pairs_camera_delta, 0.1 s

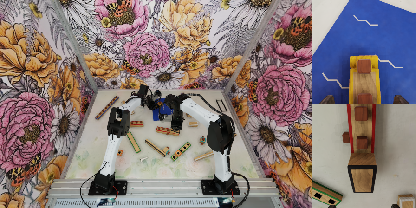R 133 144 879, 4 66 75, 20 -75 64, 56. L 1 1 1069, 60 19 77, 51 66 -56, 59. Camera 866, 1 -64 -77

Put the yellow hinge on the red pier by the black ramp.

R: rotation rx=-0.1 ry=-0.1 rz=+0.1 grip=+1 | L: position x=+9 y=+0 z=+7 rotation rx=-0.5 ry=-1.0 rz=-0.8 grip=-1
